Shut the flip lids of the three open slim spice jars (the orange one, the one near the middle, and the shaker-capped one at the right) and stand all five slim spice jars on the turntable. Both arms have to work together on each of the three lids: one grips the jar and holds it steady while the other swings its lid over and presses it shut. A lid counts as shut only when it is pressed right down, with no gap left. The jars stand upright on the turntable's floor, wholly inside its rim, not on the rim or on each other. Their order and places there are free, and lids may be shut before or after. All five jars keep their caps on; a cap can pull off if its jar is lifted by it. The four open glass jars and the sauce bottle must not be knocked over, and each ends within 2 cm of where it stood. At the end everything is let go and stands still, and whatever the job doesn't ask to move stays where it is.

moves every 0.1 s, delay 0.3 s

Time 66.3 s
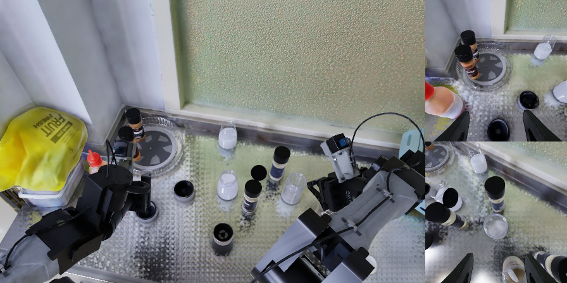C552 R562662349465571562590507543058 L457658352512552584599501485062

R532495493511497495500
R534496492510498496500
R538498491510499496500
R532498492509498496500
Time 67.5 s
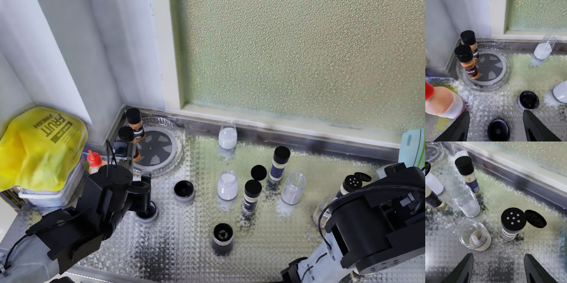C552 R587666340464561571590503543058 L457658352512552584599501485062

R514496498504501499500
R511496499503501499500
R509495500503501499500
R507495501503501499500
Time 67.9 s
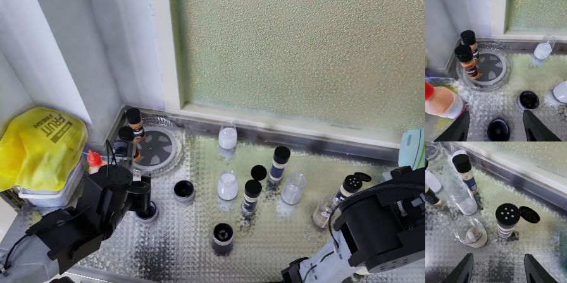C552 R590667339464560572590502544058 L457658352512552584599501485062

R506495501503501499500
R506495501503501499500
R506495501502502499500
R505496501
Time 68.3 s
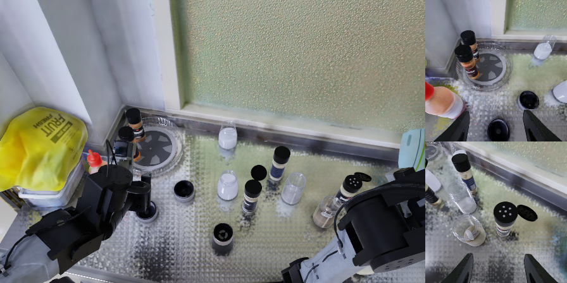C552 R591667339464559572590502544058 L457658352512552584599501485062

R503497500
R502498500
hold
hold
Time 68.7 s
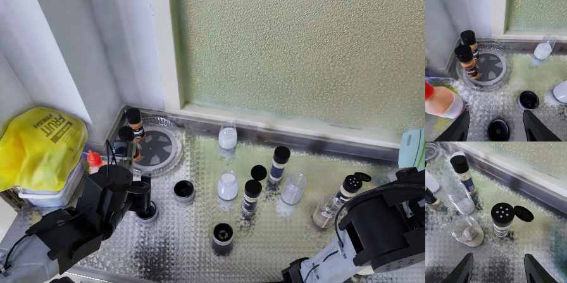C552 R592666339465558573590500543058 L457658352512552584599501485062

hold
R499506505
R498512509
R496518513
R488522515500499504500
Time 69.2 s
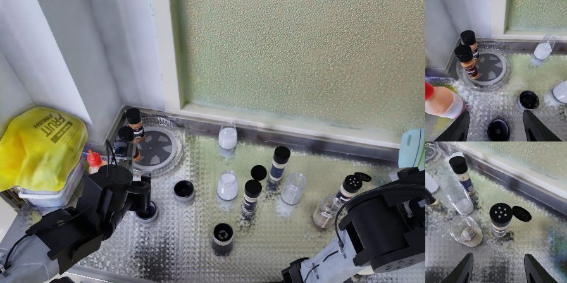C552 R593666339465558574590500543058 L457658352512552584599501485062

R485523517499499506500
R484524517499500506500
R483524517499500506500
R482524516499501507500
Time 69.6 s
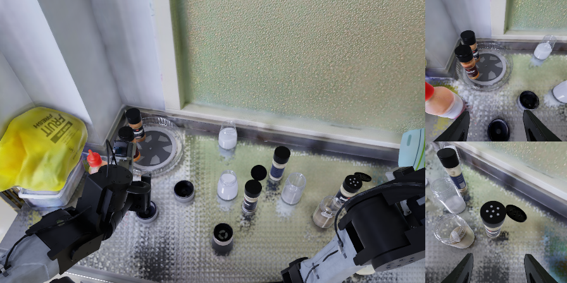C552 R594670342468559574591495542058 L457658352512552584599501485062

R482523516498501507500
R481523516498501507500
R481522515498500507500
R482520512498500507500
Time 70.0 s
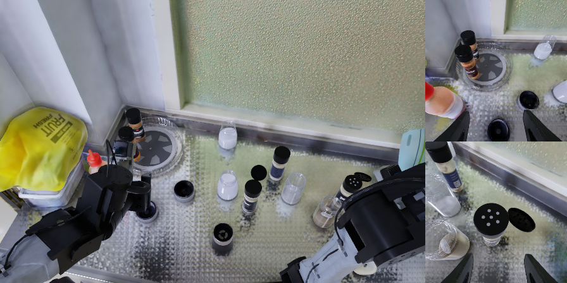C552 R592677348468559575590495542058 L457658352512552584599501485062

R484518510498500507500
R486513506498500506500
R486512505498500505500
R487512505499500504500
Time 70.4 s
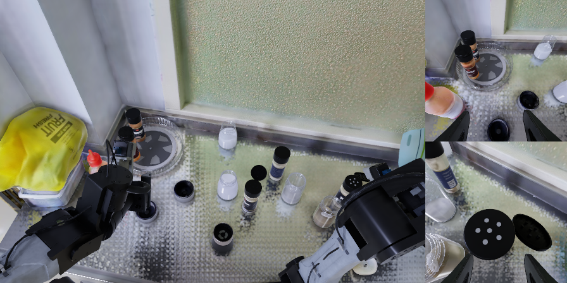C552 R590682352468559574590496542058 L457658352512552584599501485062

R486513506499500504500
R486513505499499504500
R486513505498499505500
R486512505499499504500
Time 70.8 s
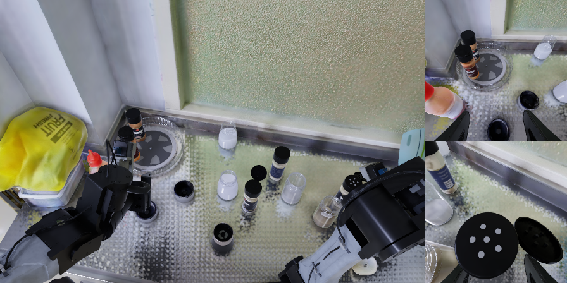C552 R589684354468558575591497542058 L457658352512552584599501485062

R487510503499499504500
R487507501499499504500
R489506500499499503500
R489506500499499503500
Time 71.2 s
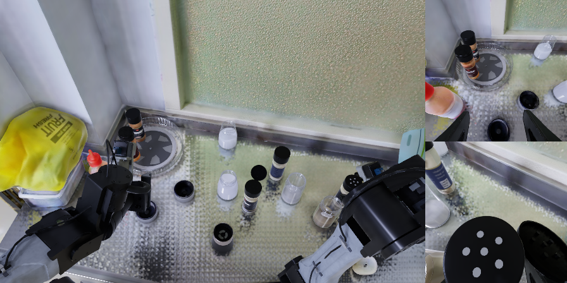C552 R589686356468558575591497542058 L457658352512552584599501485062

R489506500499499503500
R489506500499499503500
R492504500
R496502500
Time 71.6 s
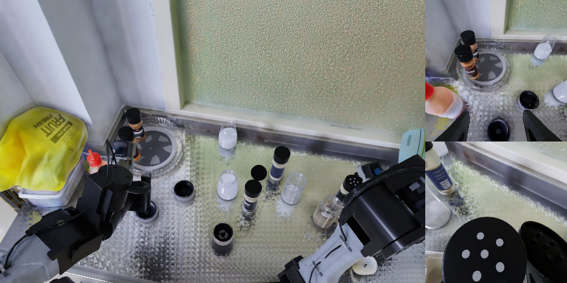C552 R588687356467558575591499541058 L457658352512552584599501485062

R498501500
R499501500
hold
hold
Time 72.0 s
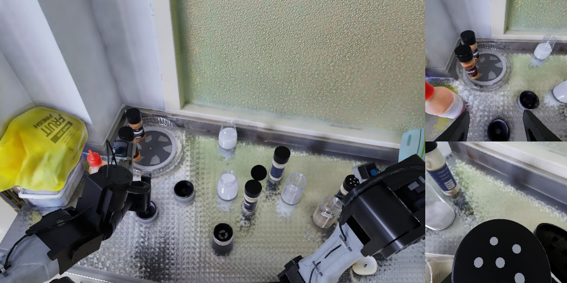C552 R586688356465558574591501542058 L457658352512552584599501485062

hold
R500500500500500500460
R499500500500500500460
R500500500500500499462
R500500500500500500463
R500500500499500500463
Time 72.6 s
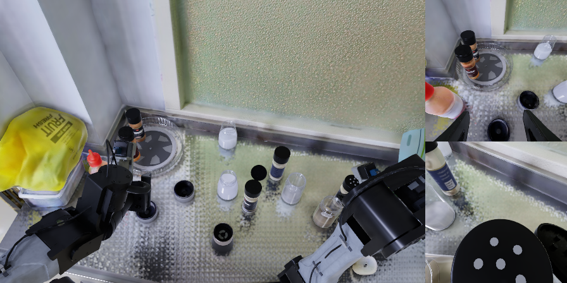C552 R586688356465558574591501542038 L457658352512552584599501485062

R500500500499500500463
hold
hold
hold
hold
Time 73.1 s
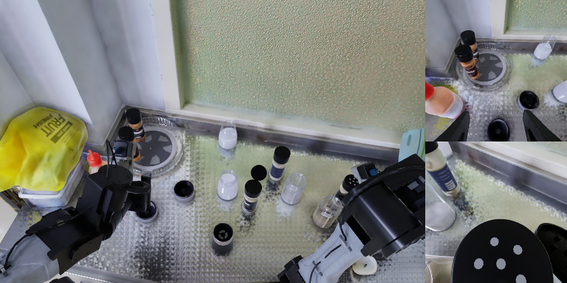C552 R585688356465558574591501542038 L457658352512552584599501485062

R501492500
R501483500
R502474500
R508467503502500495490
R511472505504500493490
R510481505504500494490
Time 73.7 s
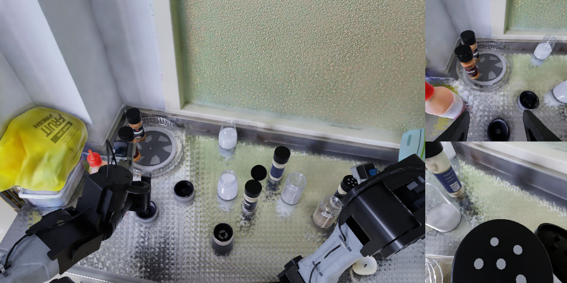C552 R583687355463558572591506542038 L457658352512552584599501485062

R507487504503500496490
R506488503502500496490
R507488503503500496490
R507488504503500496490
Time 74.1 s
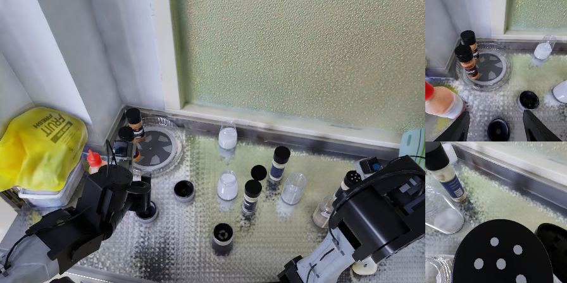C552 R584682355464559572591504542038 L457658352512552584599501485062

R506490503503500497490
R503493502
R501496501
R501498501
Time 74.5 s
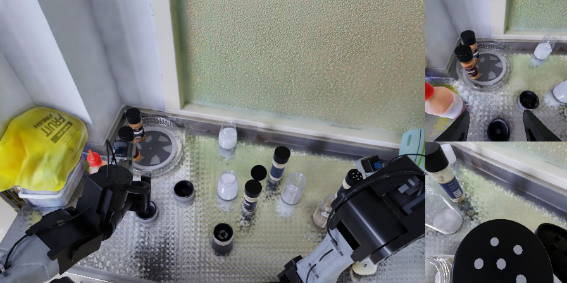C552 R585681356465559573591502542038 L457658352512552584599501485062

R501498501
hold
hold
hold
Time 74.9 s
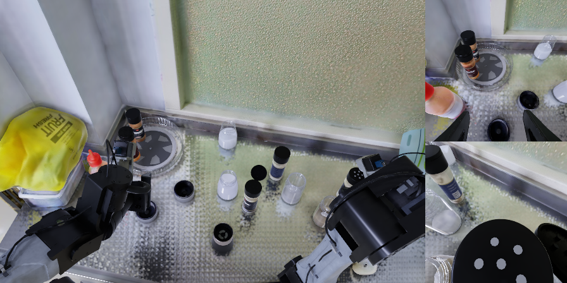C552 R586680356466559573591501542038 L457658352512552584599501485062

hold
hold
R495486507499495500490
R490472515500491500490
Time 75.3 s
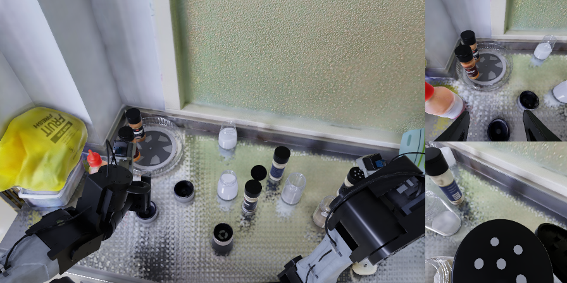C552 R586679356465558574591501542038 L457658352512552584599501485062

R483458525501485497490
R477452529502482496490
R469452529502481496490
R463456528502481496490
R460468522501484497490
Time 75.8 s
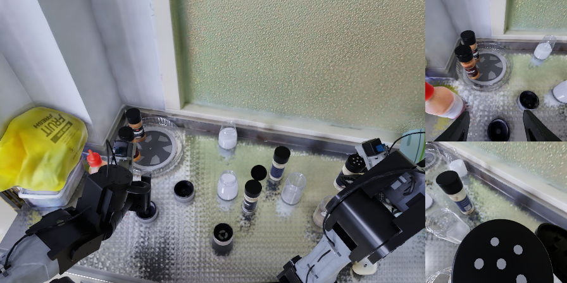C552 R582672360458558570587505549038 L457658352512552584599501485062

R461477518501487498490
R462483514499489500490
R475489509498494501490
R473492508498494501490
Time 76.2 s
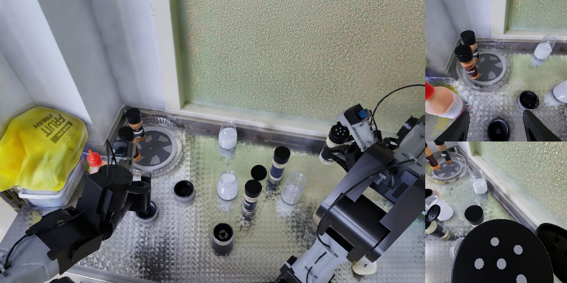C552 R569655370444558560573500568038 L457658352512552584599501485062

R468493508498494501490
R459492510499492500490
R471495507499495500490
R471500505497496501490
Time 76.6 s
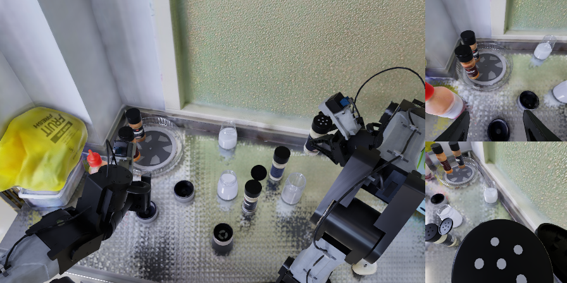C552 R560651373439558555567500574038 L457658352512552584599501485062

R467504505496496501490
R458506505496495501490
R469508500495497501490
R470512499493498502490
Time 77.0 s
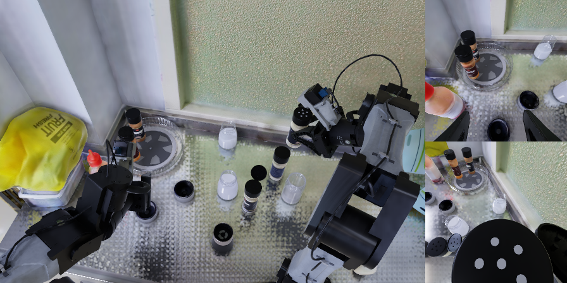C552 R547647376434557549558497581038 L457658352512552584599501485062

R467516501493498501490
R458517501493497500490
R471515498493499500490
R472516498492500500490
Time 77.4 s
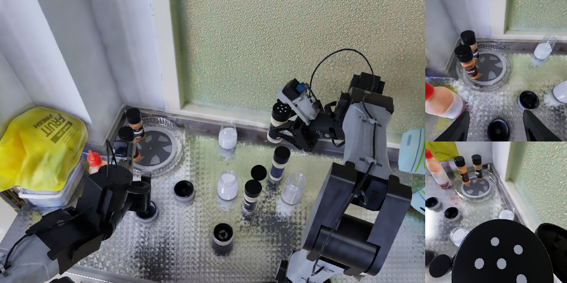C552 R537646378431556546553496585038 L457658352512552584599501485062

R469519501493500500490
R460521501493498499490
R473519498493500499490
R474520498493501499490
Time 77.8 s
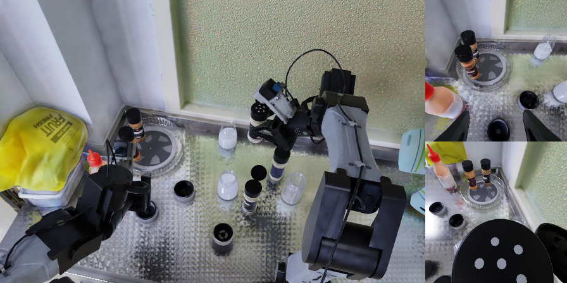C552 R524647379428556541547496588038 L457658352512552584599501485062

R471521501494501499490
R462523500494500499490
R474522499493502498490
R476525499492502498490
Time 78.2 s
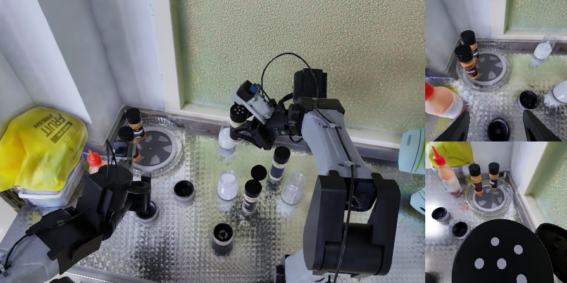C552 R512650380425555537542497591038 L457658352512552584599501485062

R472527503493502497490
R464531503493501498490
R476532501491502497490
R477535501491503497490
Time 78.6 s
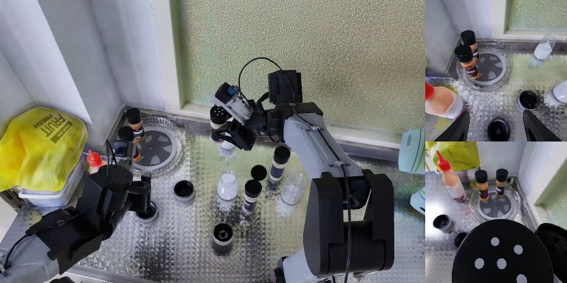C552 R501651380424555535539496592038 L457658352512552584599501485062

R473534505493503497490
R465537504493501496490
R477535501492503496490
R478533504493504496490
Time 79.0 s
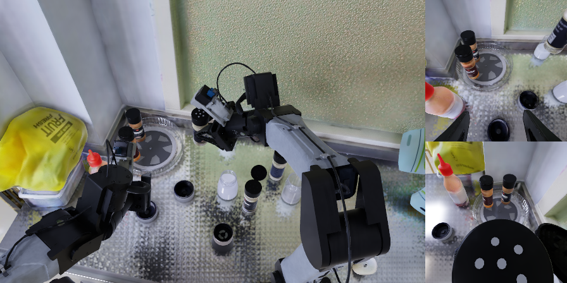C552 R490654381422554532535496593038 L457658352512552584599501485062

R474531507495503496490
R466536506495502496490
R476529506496503496490
R476524510498504497490
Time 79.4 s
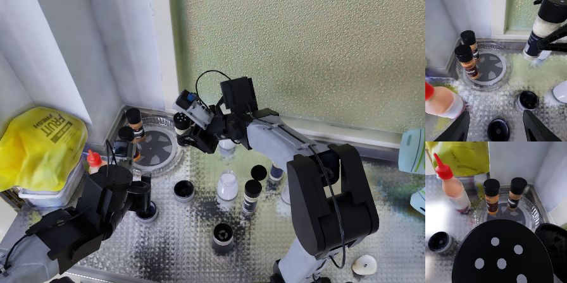C552 R480659382422555528533498594038 L457658352512552584599501485062

R472522514499504498490
R465526514499503497490
R476523510498503497490
R484526510498504497490
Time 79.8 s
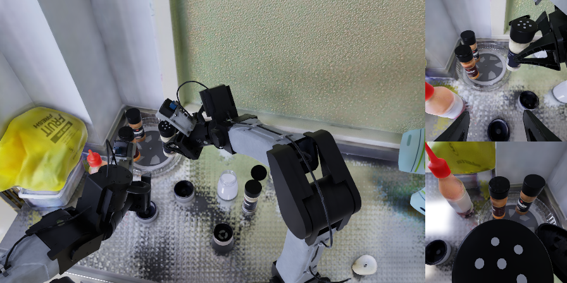C552 R470666382422557525531500595038 L457658352512552584599501485062

R488526512500504498490
R488529510500504497490
R491528506499503497490
R495524505499504497490
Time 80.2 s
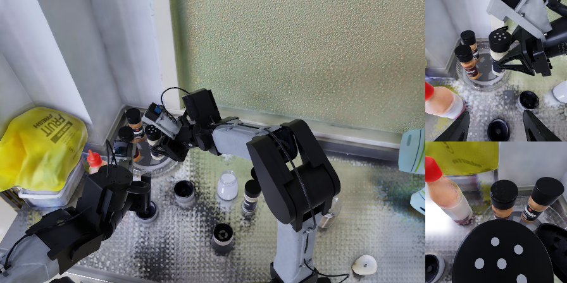C552 R462672383421557524529501596038 L457658352512552584599501485062

R498523505499504497490
R499524504499504497490
R500525502499503497490
R501526500498503497490
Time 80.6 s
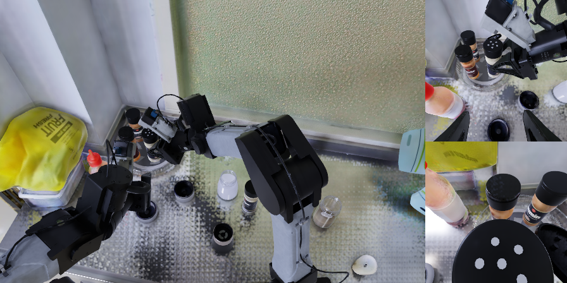C552 R459677385421557524530501596038 L457658352512552584599501485062

R502527498498503496490
R503529497497503496490
R503529496497503496490
R503527496496503496490
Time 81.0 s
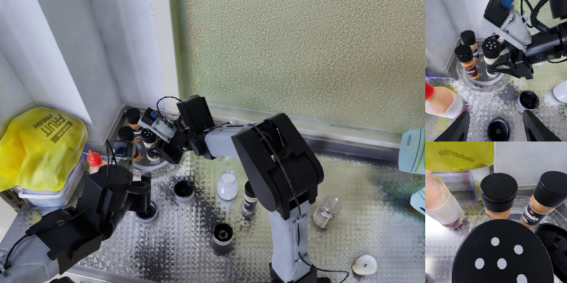C552 R458678386421556525530499595038 L457658352512552584599501485062

R504525495496503496490
R503523496497503496490
R503522496497503496490
R503522496497503496490
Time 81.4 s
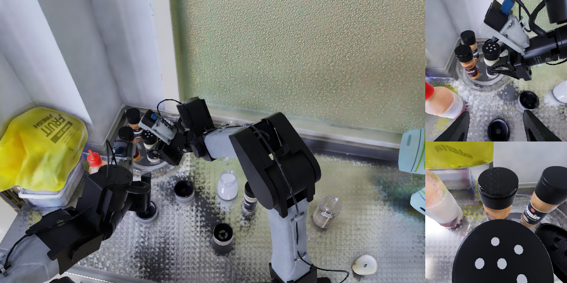C552 R458680386421556525530499595038 L457658352512552584599501485062

R503519496497503496490
R503511498498502498490
R501503501
hold
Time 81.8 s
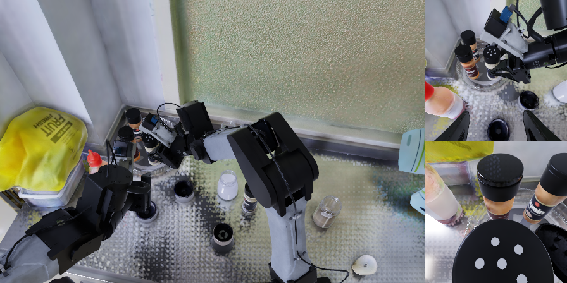C552 R458683386422557525531500595038 L457658352512552584599501485062

hold
hold
R500501500500500500527
R500501500500500500527
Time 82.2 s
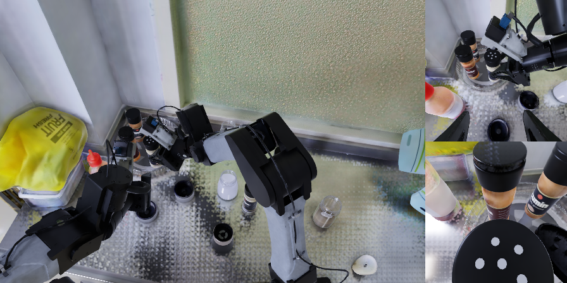C552 R459686385423559526532501595038 L457658352512552584599501485062

R501501500500500500523
hold
hold
hold
R510490496
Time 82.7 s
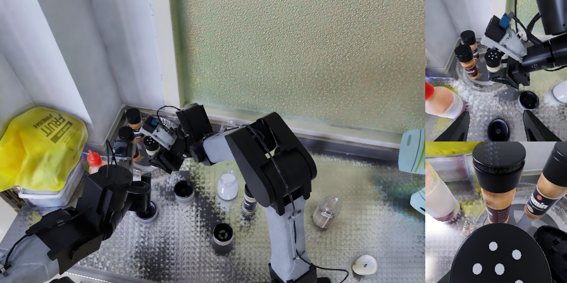C552 R459686385423559526532501595063 L457658352512552584599501485062

R519478493
R518475494
R519458498505499503500
R522453496505498503500
R522457493504498502500
R523455494505498503500
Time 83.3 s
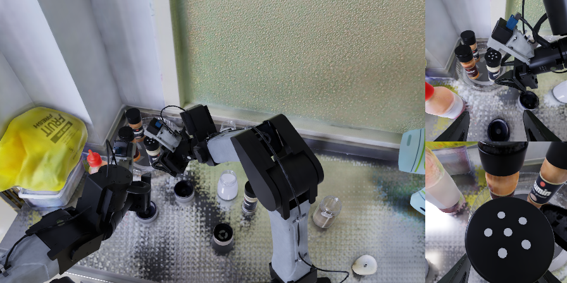C552 R462686383425562524533504594063 L457658352512552584599501485062

R524456491505497503500
R522459492505497503500
R520478498500495506500
R520498503494493509500
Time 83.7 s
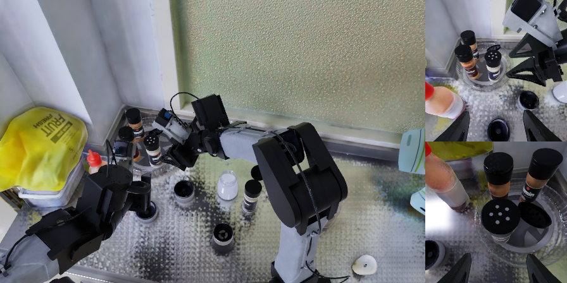C552 R470675381426562524534504594063 L457658352512552584599501485062

R507511513491492511500 L503504508503500500500
R491514522491491513500 L505507516505500499500
R479510527493491514500 L505516520505500501500
R483497521498493512500 L500523512500500504500
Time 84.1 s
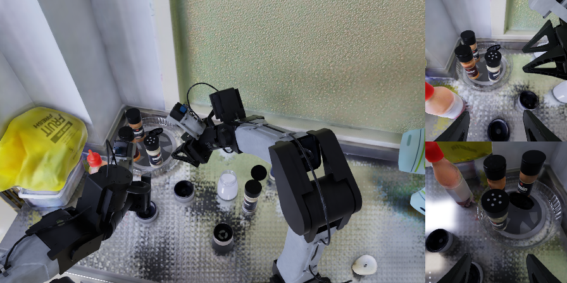C552 R477671380424561522533508594063 L457658352512552584599501485062

R484495520498494511460 L498529515503501504500
R482496524498495511460 L497530522509501501500
R482499527497496511460 L496536521507501503500
R489497516497497508476 L495545518504502506500
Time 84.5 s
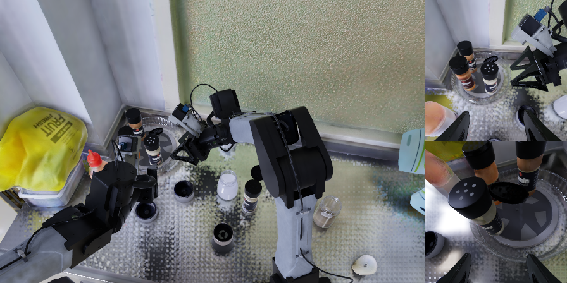C552 R474682387417556509526524594053 L460658360514543589599498486062

R494490509499498506491 L496539518505502505500
R497483507502499505500 L496538515504503505500
R497483507502499505500 L497535510502503505500
R498485506502499504500 L498529508501503505500
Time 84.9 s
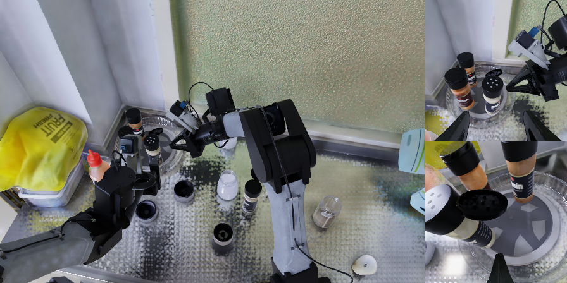C552 R470686392414551504522530593000 L460663368513529595599496488062

R498486506502499504500 L498525506500502504500
R499488505502499503500 L497521504500502503500
R500492504 L497517503500502503500
R501495503 L498516503500502503500
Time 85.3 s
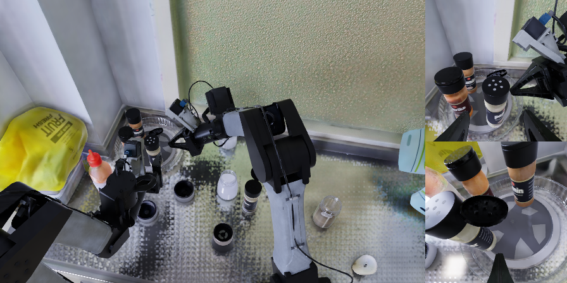C552 R469685393413549503521530593000 L459671375513520597599498487062

R502498502 L499515503501502502500
L499514504
L498513504500501502500
L499507503
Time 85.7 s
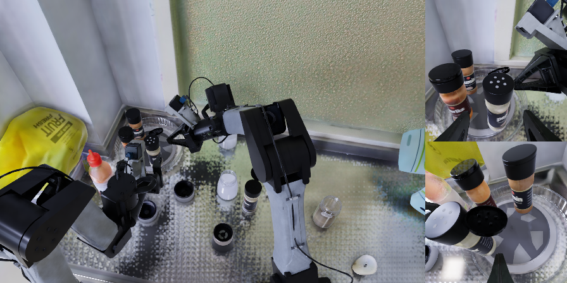C552 R469682394412547503519529594000 L459675377513517598599499487062

L500504503
L500502502
L500501503
L500501503
